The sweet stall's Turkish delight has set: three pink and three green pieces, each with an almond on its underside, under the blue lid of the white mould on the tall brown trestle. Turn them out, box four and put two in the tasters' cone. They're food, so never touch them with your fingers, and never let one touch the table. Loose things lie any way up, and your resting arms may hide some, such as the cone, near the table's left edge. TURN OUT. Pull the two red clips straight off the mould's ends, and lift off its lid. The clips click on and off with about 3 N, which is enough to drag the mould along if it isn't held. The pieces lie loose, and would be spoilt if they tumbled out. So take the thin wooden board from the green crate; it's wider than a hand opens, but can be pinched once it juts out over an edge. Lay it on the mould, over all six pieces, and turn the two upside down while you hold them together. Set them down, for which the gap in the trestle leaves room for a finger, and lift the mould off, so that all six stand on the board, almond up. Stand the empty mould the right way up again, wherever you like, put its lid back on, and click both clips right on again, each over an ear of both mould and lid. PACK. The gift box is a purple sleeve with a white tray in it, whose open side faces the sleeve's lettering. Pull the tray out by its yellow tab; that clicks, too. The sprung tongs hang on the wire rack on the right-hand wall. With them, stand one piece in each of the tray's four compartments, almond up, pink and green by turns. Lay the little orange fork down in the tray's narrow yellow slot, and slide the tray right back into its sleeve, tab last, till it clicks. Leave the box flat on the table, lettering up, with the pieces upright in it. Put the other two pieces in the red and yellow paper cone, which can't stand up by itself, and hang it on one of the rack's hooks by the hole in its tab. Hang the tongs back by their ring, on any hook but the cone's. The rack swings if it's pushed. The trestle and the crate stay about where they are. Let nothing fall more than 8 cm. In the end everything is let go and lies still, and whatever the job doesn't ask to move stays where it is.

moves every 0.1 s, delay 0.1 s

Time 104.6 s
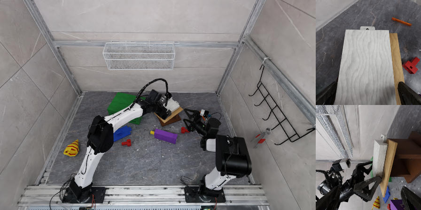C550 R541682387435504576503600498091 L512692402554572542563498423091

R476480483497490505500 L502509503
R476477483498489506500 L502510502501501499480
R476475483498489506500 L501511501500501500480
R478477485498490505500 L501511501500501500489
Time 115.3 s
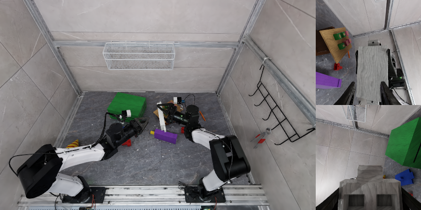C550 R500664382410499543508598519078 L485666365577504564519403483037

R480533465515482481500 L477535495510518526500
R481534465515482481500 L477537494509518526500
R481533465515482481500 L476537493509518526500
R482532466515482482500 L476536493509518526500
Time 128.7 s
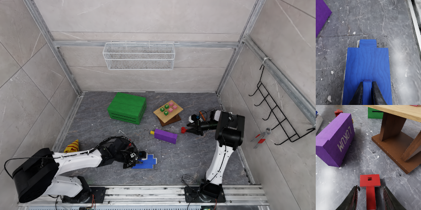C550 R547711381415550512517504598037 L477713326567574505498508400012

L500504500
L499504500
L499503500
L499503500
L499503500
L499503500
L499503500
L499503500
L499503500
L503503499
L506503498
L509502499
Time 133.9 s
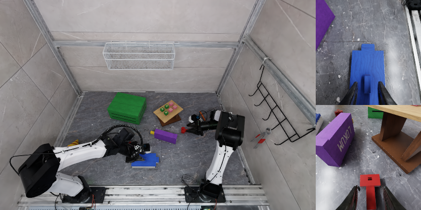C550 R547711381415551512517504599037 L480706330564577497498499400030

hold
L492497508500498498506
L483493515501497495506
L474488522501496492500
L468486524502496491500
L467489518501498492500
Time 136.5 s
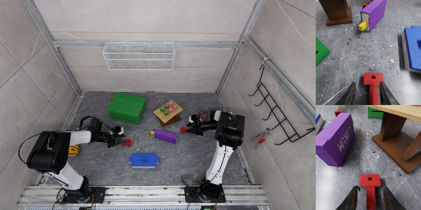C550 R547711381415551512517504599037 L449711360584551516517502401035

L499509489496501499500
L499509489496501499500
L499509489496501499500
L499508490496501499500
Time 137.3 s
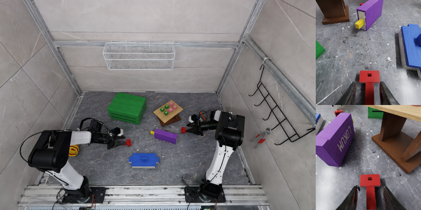C550 R547711381415551512517504599037 L449713358585550514515500401035

hold
hold
hold
hold
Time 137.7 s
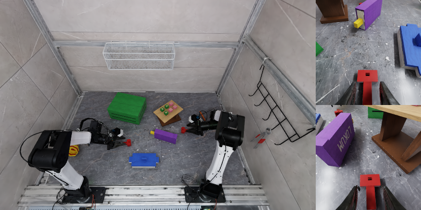C550 R547711381415551512517504599037 L449713357585551513515499401035

hold
R499505500500499499500 L500505501
R499510500500498499500 L500511501
R499514501500497499500 L500515501
R499517501500497500500 L500515501
R499517502500497500500 L500511503
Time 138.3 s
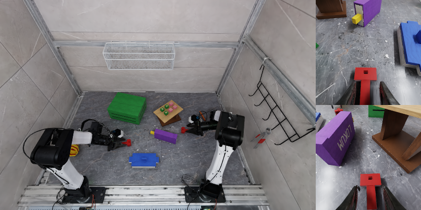C550 R547713380415551511516505599037 L449717356585551511515496401035

R500511503 L500506504503500500500
R500508505502498499500 L500505504503500500500
R501508505502498499500 L500506504
R500511505502497499500 L500508503
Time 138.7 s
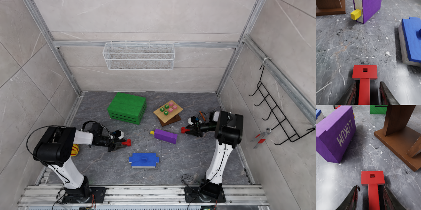C550 R547716380414551510515506599037 L449719356585551511515497401035

R500513504501497499500 L500509502
R500510503 L500506503
R500506503 L500502503
R500504503 L500502503
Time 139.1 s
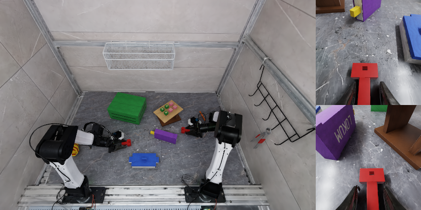C550 R547718380414551509513505599037 L449721356586550511515497401035

R500503503 L499502502
R499504502 L499502502
R499504502 L499502502
R499503502 L499502502
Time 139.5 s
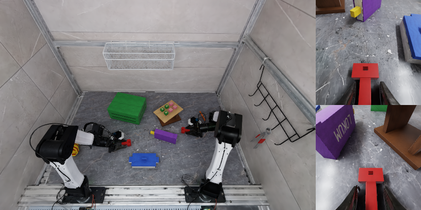C550 R547718381414551509513504599037 L449721356586550512515498401035

R499502501 L499501501
hold
hold
hold
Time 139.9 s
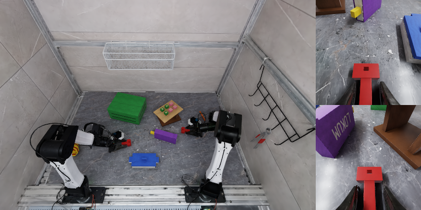C550 R547719381415551508512504599037 L449722357586550512515499401035

hold
hold
hold
R500500499500500500473 L499501500500499501474
R500500500500500500473 L499501501500499501474
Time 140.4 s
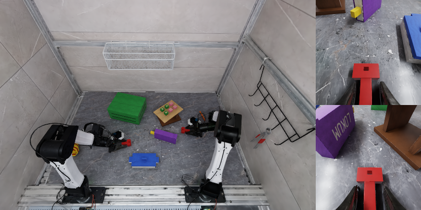C550 R547719381415551508512504599031 L449722357586550512515499401029

R500500499500500500485 L500501500499499501486
R500500500500500500494 L500501499499499501494
R500500500500500500495 L500501500499499501494
R500500500500500500495 L500501499499500501494
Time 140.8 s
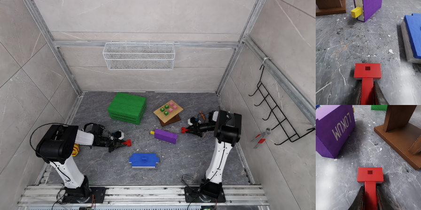C550 R547719381415551508512504599015 L449722357586550513515500401016

R500500500500500500504
hold
R499488499 L499490500
R499476499 L499479500
R496458494 L500461500
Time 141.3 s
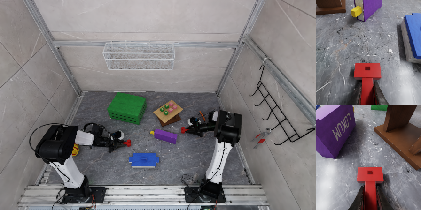C550 R547719381414551508512505599015 L448721356585551513516498401016

R494441492 L502445503
R490427486503500500500 L501440497503503497490
R487424480502500501490 L500443487501504497490
R484439473499499502490 L498463470498507497504
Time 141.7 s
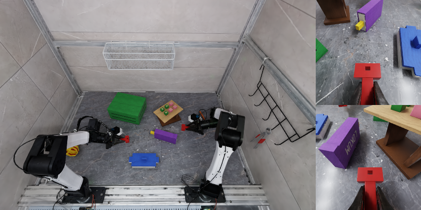C550 R545704378415552508511502599016 L448707356584553514516501401015

R481453469497499502504 L497477459498509496500
R481466468496500503500 L496487457499510495500
R479477464496500503500 L497492454500511494500
R477482462497500503490 L498494453500512493500
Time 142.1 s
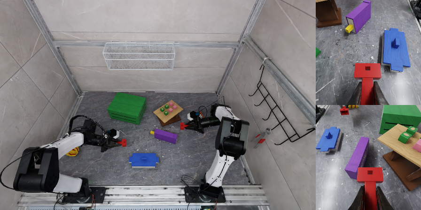C550 R540691370415552505508502600016 L445702346583555508511498401015

R476486462498500503490 L499494455501511492500
R475488463500500503504 L501501465502510491500
R476490466502500503500 L503509474502508491500
R475492467502501503500 L504516482503506491490
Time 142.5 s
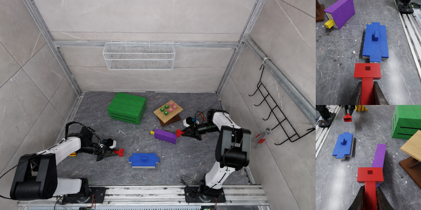C550 R532689357415552501505507600016 L443705333583556500502496400015

R482492479503501503490 L504509491503504491490
R482495480503502504490 L507511499505503492504
R481499479503502504504 L509514506506502492500
R478502474502501505500 L510519505505502492500
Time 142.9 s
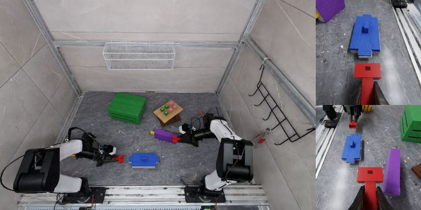C550 R526689347415553499503506600016 L442713328583555495498494400015

R478507476503501505500 L514514507506501492500
R480514481504501506490 L518506510507501492490
R483516486504502506490 L519499511507500492490
R485521492504502506504 L514495511505500491504
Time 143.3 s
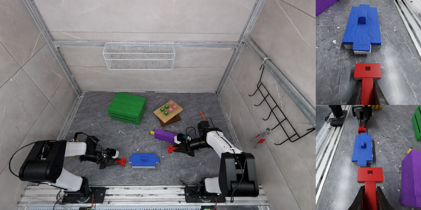C550 R520695335416553496500508600016 L445720328583556495496496400015

R487524498505502506500 L510492509503499491500
R487528499505501506500 L507490507502499492500
R490517503506501506490 L507490505501500492490
R490514505506501506490 L507490503501500492490
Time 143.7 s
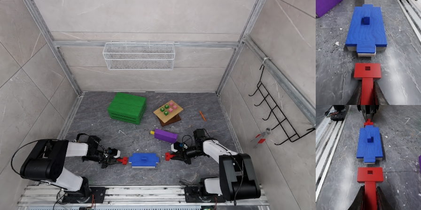C550 R517706330416553495500510600016 L446721330583555497497498400016

R490511507507502506504 L507490502501501492504
R489514503505501506500 L506491501501501493500
R490512503505501506500 L505493500500501494500
R491507506506501505490 L503495500500501496490
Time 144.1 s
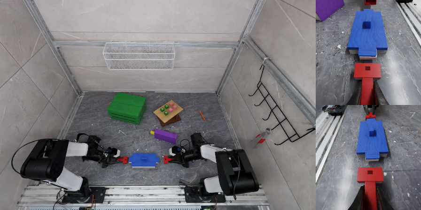C550 R515713328415553496500509600016 L447720330586552497497499400016

R493501508506501505490 L502497501
R492498507505501505504 L501498501
R491498507504501505500 L500499501501500500504
R490500504504501505500 L500499502
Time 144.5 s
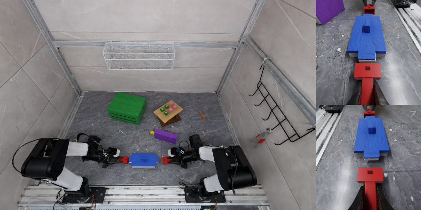C550 R514716329415552497501507600016 L448719330587549497497498400016

R490500504503501504490 L500499502501500501490
R490500505504501504490
R491498507504501504504 L499499502
R494497507504501503500
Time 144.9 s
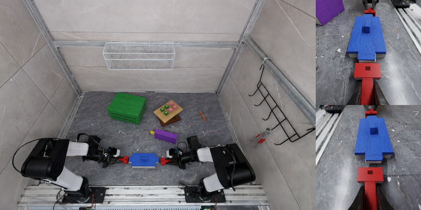C550 R511718328414551496500507600016 L448719330587549496497498400016

R496496507504501503500
R497495506504501503490
R498495506504501502490
R498496505503501502504
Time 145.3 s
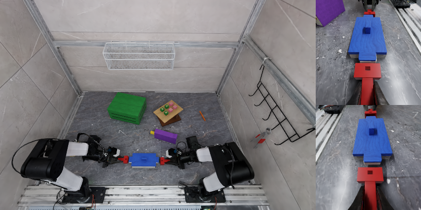C550 R510718329414550497500507600016 L448719330587549497497499400016

R498496504503501502500
R499497502502500502500
R499497501502500501490
R499497501
